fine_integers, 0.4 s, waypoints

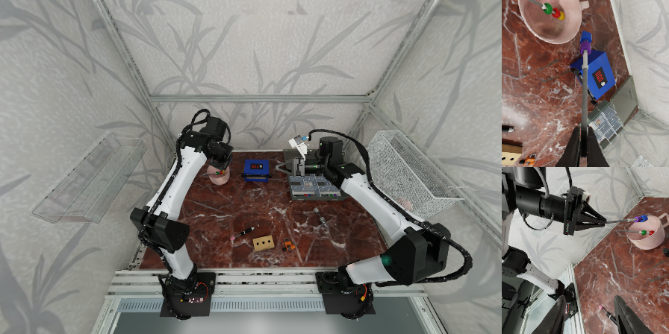R 341 -49 326, 13 97 -19, 69 -23 -69, 43. L 414 153 281, 47 -23 -85, 73 -44 52, 6. Camera -45 55 798, 63 1 -77, 0 -100 -1
34108,-4933,32576,-17183,-5875,-6644,4329,41360,15269,28100,23040,13164,4219,562

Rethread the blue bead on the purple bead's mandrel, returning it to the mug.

35734,-6070,31803,-17711,-5198,-6666,4416,42599,16934,26062,22545,16709,3565,0
